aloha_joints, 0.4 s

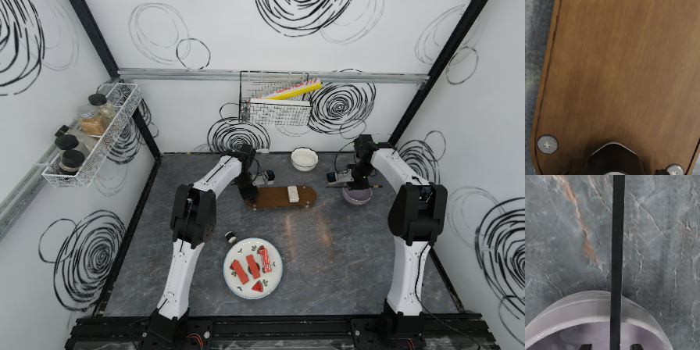R joints -1 130 115 -64 -1 -90, 485 -304 80, 18 0 -98, 98 0 18, 24. L joints -20 139 122 -64 11 50, 462 95 47, 8 -23 -97, -95 -32 0, 49. Camera -57 67 800, 64 -2 -77, -1 -100 1
[-0.356, 2.422, 2.122, -1.114, 0.183, 0.875, 0.54, -0.016, 2.276, 2.001, -1.124, -0.009, -1.573, 0.26]

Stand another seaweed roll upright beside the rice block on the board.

[-0.351, 2.375, 2.233, -1.246, 0.173, 0.832, 0.53, 0.029, 2.158, 2.019, -1.219, 0.005, -1.462, 0.59]
